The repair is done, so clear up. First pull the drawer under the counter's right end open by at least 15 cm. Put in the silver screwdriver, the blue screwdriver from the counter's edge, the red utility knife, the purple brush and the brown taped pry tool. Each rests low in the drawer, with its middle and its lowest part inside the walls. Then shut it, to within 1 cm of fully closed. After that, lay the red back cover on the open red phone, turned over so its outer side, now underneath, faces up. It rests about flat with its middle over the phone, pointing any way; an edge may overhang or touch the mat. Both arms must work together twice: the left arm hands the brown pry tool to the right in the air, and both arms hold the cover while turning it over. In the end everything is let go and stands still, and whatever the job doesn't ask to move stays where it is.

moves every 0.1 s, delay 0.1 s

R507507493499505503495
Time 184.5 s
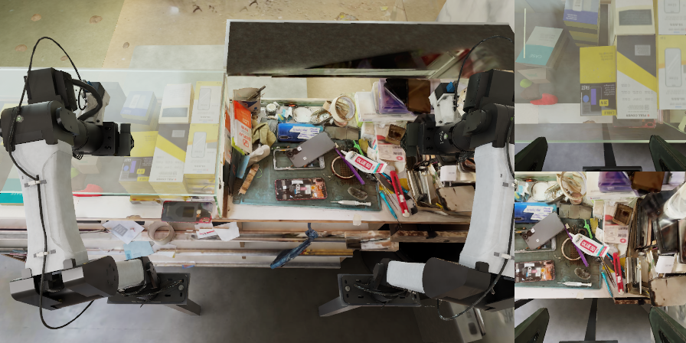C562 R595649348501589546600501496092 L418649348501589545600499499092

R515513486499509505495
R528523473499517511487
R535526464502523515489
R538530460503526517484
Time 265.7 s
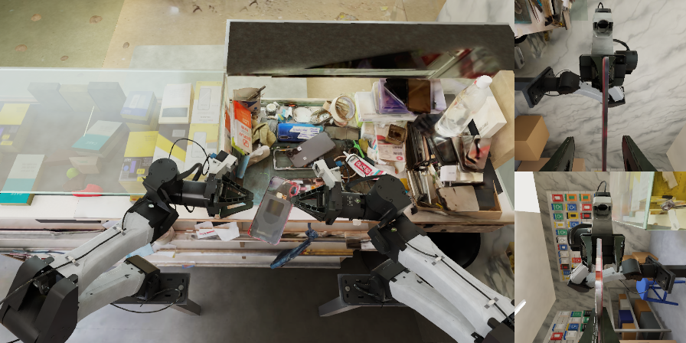C562 R519658316400500508500600498004 L500659317599501486501400502044

L522490506503497498500
L516487508503497497500
L511487507503497497500
L507487506503497498500
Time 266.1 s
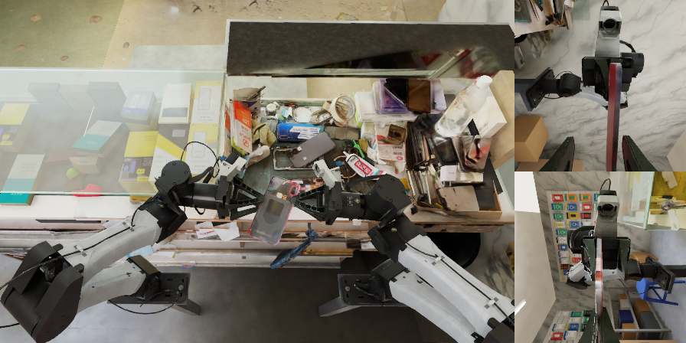C562 R519658316400500508500600498004 L504660317599501487501400502044

L506487505503498498500
L506487505503499497500
L506486504503499497500
L505490503
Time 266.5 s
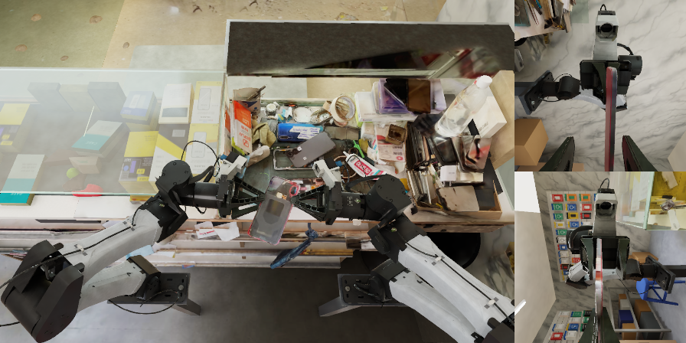C562 R519658316400500508500600498004 L504658318599500489500400501044

L503495502
L501499502
hold
hold
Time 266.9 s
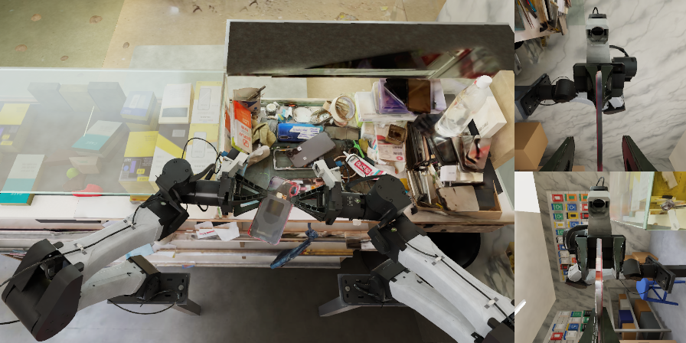C562 R519658316400500508500600498004 L505656318599499489499400500044

hold
hold
L500499500500500500460
L500499500501500500460
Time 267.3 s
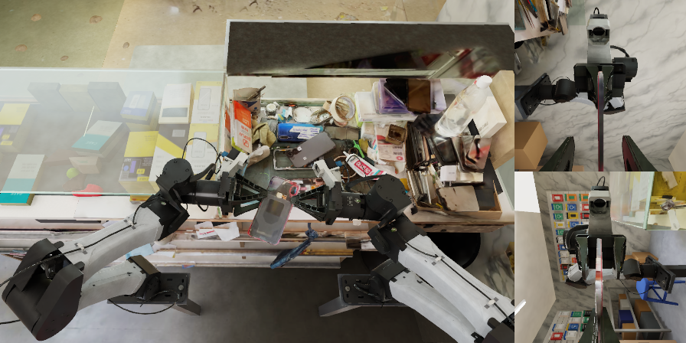C562 R519658316400500508500600498004 L505657318599499489499400500033

L500500500501500500479
hold
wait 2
R500500500508500499497 L500500499509500499497
R500500500516501498497 L500500500517500498497
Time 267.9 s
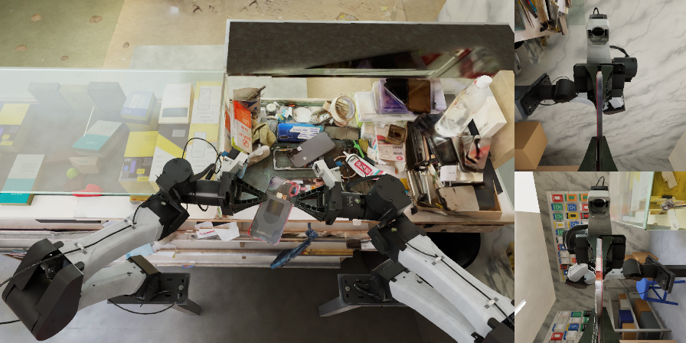C562 R519658316400500508500600499004 L505656319599499489499400499004

R500500500530501496497 L500500500530500496497
R500500500540501495497 L500500499540500495497
R500500500551501493497 L500500499551500493497
R500500500559501492497 L500500499559500492497
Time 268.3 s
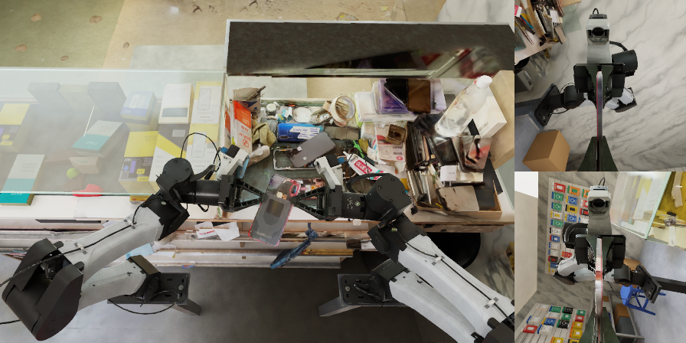C562 R519658317400500508502597526004 L505657318599500489497404473004

R500500500564501492497 L500500499564500491497
R500500499566501491497 L500500499567499491497
R500500499568501491497 L500501499568499491497
R500500499569501491497 L500501500569499490497
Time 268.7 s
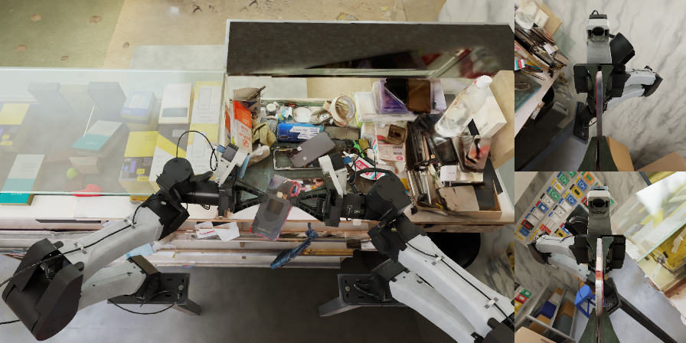C562 R519658317400501509507565576004 L505657318599501490492437423004

R500500499569501491497 L500501500569499490497
R500500499569500491497 L500501500569499491497
R500500499569500491497 L499501500569499491497
R500500499569500491497 L499501500569499491497
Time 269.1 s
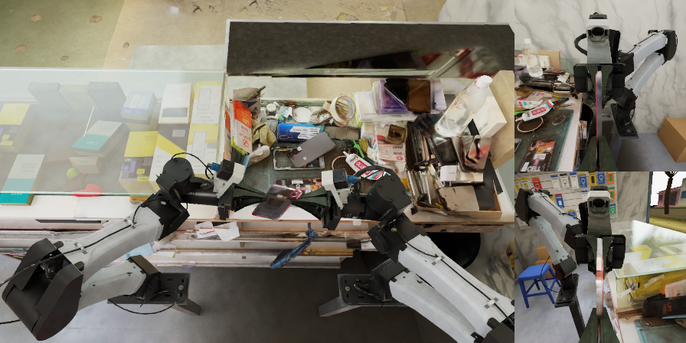C562 R519659317400501509509495599004 L505658318600501490490507401004

R500500499569501491497 L500501500569499490497
R500500499569501491497 L500501500569499490497
R500500500568501491497 L500501500568499491497
R500500499568500491497 L499501500568499491497
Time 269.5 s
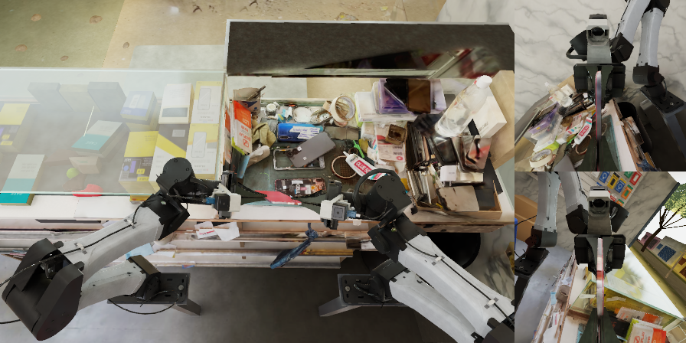C562 R519658318401501510508441580004 L505658318600501491492561421004

R499500499564500491497 L499501500564499491497
R500500499560500492497 L499501500559499492497
R500500499550500493497 L500501500549499493497
R500500499541500495497 L499501500541499494497
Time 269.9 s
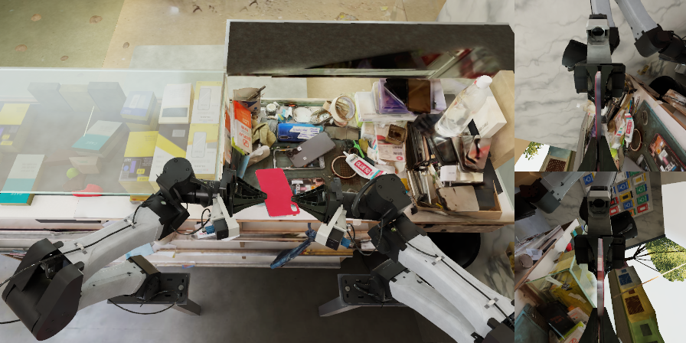C562 R519658318401501511502403525004 L505658319600500491498597477004

R500500499527500497497 L499501500527499496497
R500500499516500498497 L500501500516499498497
R500500499508500499497 L499501500508500499497
R500500499504500500497 L499501500504500499497
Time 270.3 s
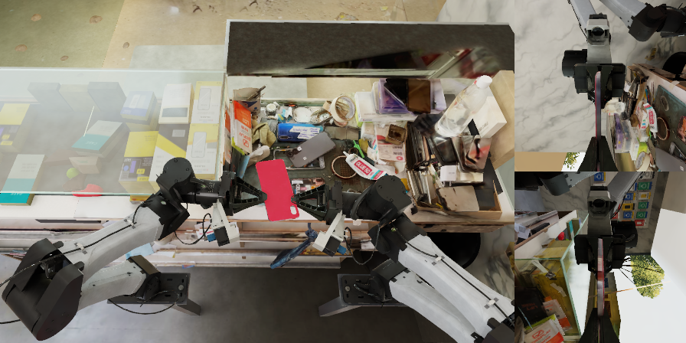C562 R519658318401500511500400504004 L505658319600500491500600498004

hold
hold
hold
R499501499500500500514
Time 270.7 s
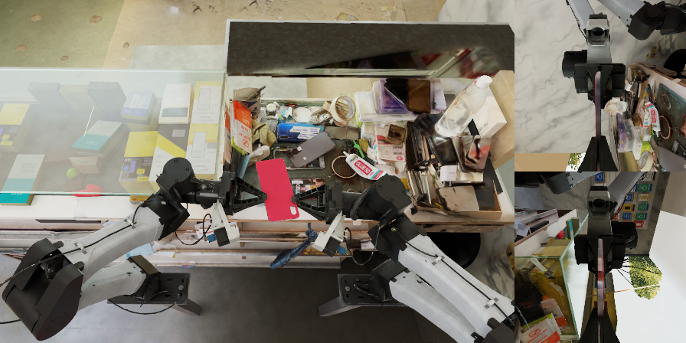C562 R519658318401500511500400502004 L505658319600500492500600500004

R500501499500500500510
R500502500499500500506 L500503500
L500504500
R500502499 L500504500
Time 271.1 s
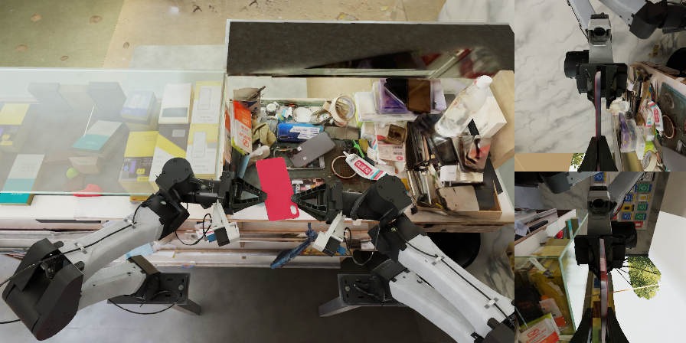C562 R519657318401500511500400501013 L506658319600499491501600502004

R500503499 L500503499
R500503499499500499512 L500503499
R500503500499500499512 L499503500
R500502500499500500506 L499503500
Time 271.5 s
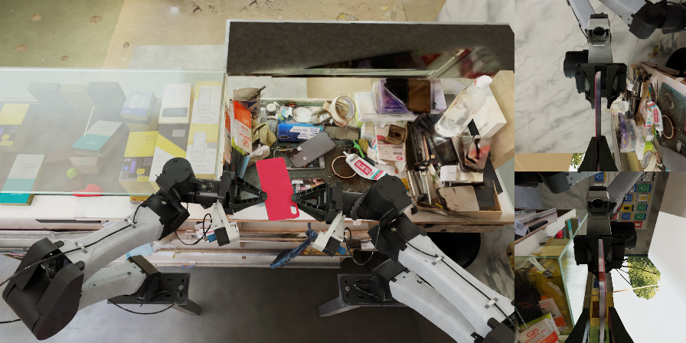C562 R519657318401500511500400501021 L506658319600499491501600502004

L500503499
R500502500 L500503499
R500502500 L500503500
R512502499 L499502500
R524503498499501499500
R532503515498511499500
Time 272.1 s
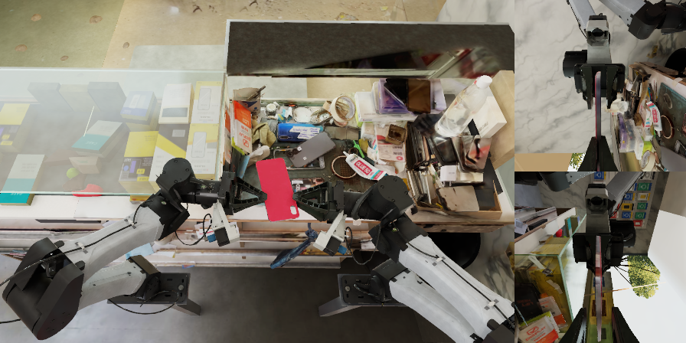C562 R521657319401500513500400501024 L505658319600499492501600501004

R533504531498519499500
R537505548497530499500 L505506503498494502497
R541506559495537499500 L510512506496488504497
R550504563496543500500 L516518512494479506497
